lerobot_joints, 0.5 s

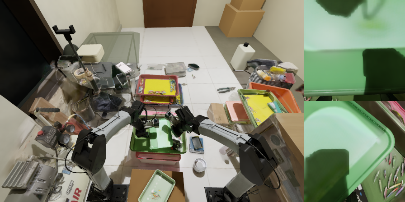R joints 35 99 69 -30 -10 -11, 329 -45 301, 30 42 -86, 76 -64 -5, 0. L joints -23 101 75 -53 23 60, 307 110 303, 2 -43 -90, -100 -8 2, 61. Camera -69 48 1041, 65 4 -76, 3 -100 -3
{"right_j1.pos": 34.7, "right_j2.pos": 99.2, "right_j3.pos": 68.9, "right_j4.pos": -30.4, "right_j5.pos": -9.8, "right_j6.pos": -11.5, "right_grip.pos": 0, "left_j1.pos": -23.0, "left_j2.pos": 100.8, "left_j3.pos": 74.9, "left_j4.pos": -52.8, "left_j5.pos": 22.8, "left_j6.pos": 60.0, "left_grip.pos": 66}

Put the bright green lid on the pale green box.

{"right_j1.pos": 50.2, "right_j2.pos": 82.9, "right_j3.pos": 52.7, "right_j4.pos": -27.6, "right_j5.pos": 1.2, "right_j6.pos": 12.6, "right_grip.pos": 0, "left_j1.pos": -27.6, "left_j2.pos": 90.2, "left_j3.pos": 64.0, "left_j4.pos": -54.6, "left_j5.pos": 30.1, "left_j6.pos": 70.0, "left_grip.pos": 66}
